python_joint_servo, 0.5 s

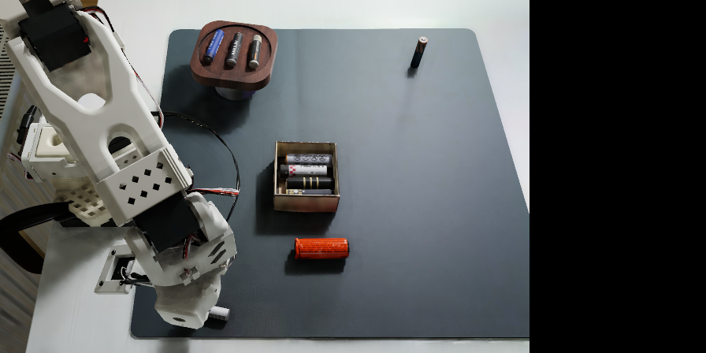R joints 56 -5 34 62 137, 98 -131 32, 4 2 -100, -20 -98 -2, 17. Camera 150 -281 476, 0 52 -85, 100 -1 0
arm.servo_j([0.982, -0.094, 0.600, 1.078, 2.397])
arm.gripper.move(0.017)

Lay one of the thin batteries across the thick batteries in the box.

arm.servo_j([1.001, -0.022, 0.641, 0.971, 2.414])
arm.gripper.move(0.018)
